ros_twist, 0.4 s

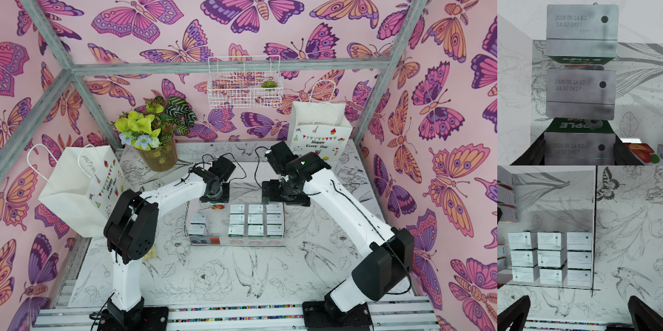R 285 -151 222, 26 8 -96, -4 -99 -9, 92. L 398 69 78, 40 2 -92, -3 -100 -4, 50. Camera -133 -40 919, 62 -1 -78, -3 -100 -1

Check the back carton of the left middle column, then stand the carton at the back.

right_twist: {linear: {x: 0.001, y: 0.000, z: -0.002}, angular: {x: 0.00, y: 0.00, z: 0.00}}
right_gripper: {position: 0.092}
left_twist: {linear: {x: 0.000, y: 0.001, z: 0.000}, angular: {x: 0.00, y: 0.00, z: 0.00}}
left_gripper: {position: 0.039}
